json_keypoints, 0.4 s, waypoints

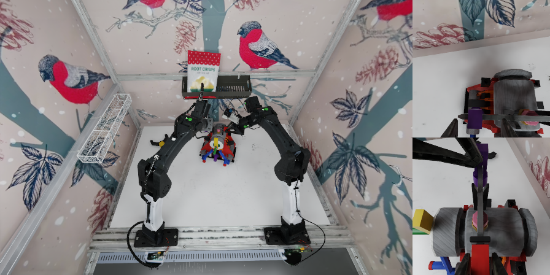R 469 -55 251, 19 73 -65, 97 -25 1, 19. L 487 62 285, 70 -19 -69, -22 -97 5, 39. Camera -124 54 897, 64 1 -77, -1 -100 -2
{"right": {"points": [446.2, -143.4, 329.0, 450.5, -50.5, 250.7, 488.2, -60.1, 251.0]}, "left": {"points": [403.3, 85.5, 368.2, 480.3, 33.4, 286.8, 493.4, 91.2, 283.7]}}

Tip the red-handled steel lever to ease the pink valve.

{"right": {"points": [444.9, -143.5, 329.3, 439.6, -47.6, 251.2, 497.8, -63.0, 251.7]}, "left": {"points": [338.3, 100.2, 392.9, 433.0, 42.6, 333.9, 420.7, 106.3, 298.3]}}
